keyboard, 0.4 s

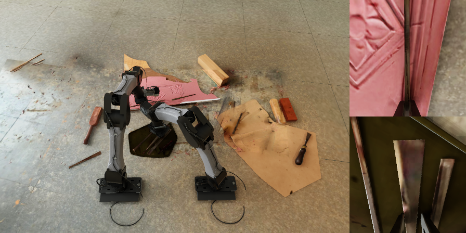R -64 964 457, 1 100 -1, 80 -1 -60, 23. L -163 943 658, 20 98 5, 26 0 -97, 6. Camera 980, 2 86 51, 100 -2 0

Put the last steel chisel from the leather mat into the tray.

R> d50 r51 w7 q1 z12 L> d6 r53 s25 q4 x6
